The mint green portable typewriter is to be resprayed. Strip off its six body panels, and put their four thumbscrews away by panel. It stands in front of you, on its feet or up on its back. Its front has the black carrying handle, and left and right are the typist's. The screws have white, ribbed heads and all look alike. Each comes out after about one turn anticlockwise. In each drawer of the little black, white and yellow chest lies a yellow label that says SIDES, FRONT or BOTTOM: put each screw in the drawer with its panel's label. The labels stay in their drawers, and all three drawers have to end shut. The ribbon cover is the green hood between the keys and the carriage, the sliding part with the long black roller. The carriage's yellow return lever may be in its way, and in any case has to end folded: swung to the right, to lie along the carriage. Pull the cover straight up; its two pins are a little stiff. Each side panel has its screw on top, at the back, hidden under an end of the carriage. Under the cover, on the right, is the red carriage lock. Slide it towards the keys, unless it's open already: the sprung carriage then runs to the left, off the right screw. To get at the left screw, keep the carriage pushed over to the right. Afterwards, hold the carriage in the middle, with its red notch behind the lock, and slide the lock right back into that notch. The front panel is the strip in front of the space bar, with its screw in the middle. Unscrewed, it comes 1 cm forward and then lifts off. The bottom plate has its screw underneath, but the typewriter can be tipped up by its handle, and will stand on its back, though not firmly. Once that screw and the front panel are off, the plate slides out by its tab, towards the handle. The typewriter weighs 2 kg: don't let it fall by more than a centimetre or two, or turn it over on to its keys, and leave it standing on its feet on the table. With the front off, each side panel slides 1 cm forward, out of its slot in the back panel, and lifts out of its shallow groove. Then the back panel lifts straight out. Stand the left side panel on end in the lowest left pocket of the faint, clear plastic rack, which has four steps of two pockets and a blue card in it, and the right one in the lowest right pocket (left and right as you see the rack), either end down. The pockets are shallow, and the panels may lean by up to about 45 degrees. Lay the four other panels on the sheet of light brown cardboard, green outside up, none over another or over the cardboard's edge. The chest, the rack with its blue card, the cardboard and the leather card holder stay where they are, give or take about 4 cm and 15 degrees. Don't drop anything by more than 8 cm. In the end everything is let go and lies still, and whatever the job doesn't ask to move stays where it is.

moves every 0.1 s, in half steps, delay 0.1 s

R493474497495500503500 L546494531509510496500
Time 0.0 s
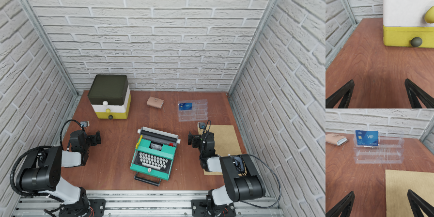C552 R553712371499543590600494504093 L393718373485549586599508513093

R486448497487500506500 L594490562519518492500
R481420496485500510500 L630482590528524488460
R476412497480500514500 L638460609537524487460
R454420479464500518500 L584446586535512488478
R436424464446502520500 L536446555530502491500
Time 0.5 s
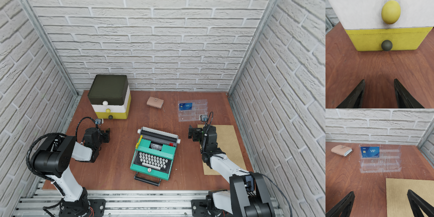C552 R551696373497543590600499504093 L414721383502545589600503497054

R404440450440504522460 L504458527520496494500
R391466437437508522460 L495472518514494495500
R383516423434512517460 L495480513509496496500
R386546423435518511460 L496482512508496497500
R389546428440520508460 L498486511506496498500
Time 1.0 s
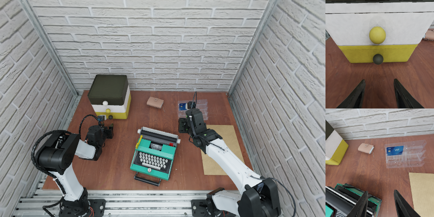C552 R525680367483564575598516509035 L417717387504537593600500496053

R391528437448524509476 L497490509
R389512445454524510494 L499496506
R385508446456524511500
R385510446458522510500
R382512443458520510500
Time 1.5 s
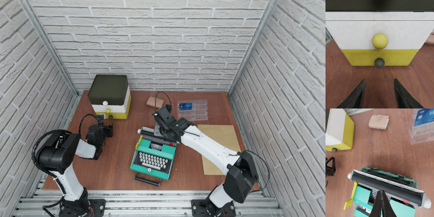C552 R496684358480582553597525498000 L416715388502535594600500498053

R381518441455520509500
R379524441454518510500
R381540441452518509500
R385556439450516505500
R430548451464512501500
